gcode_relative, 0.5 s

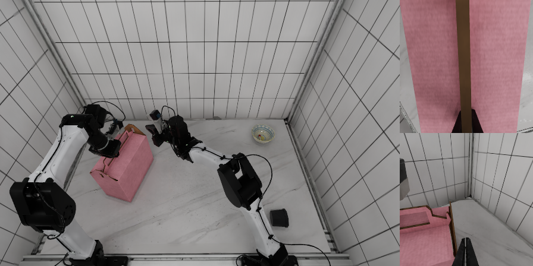R 478 162 235, 51 85 -14, 86 -52 0, 0. L 358 281 209, 23 -8 -97, -28 -96 1, 6. Camera -130 -64 898, 66 1 -75, 0 -100 -1

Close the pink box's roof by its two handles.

T1 G91 G1 X12.6 Y-2.5 Z-0.3 A-0.3 B-0.3 C-0.2 S0.0
T2 G91 G1 X0.0 Y0.0 Z0.0 A0.0 B0.0 C0.0 S1.4
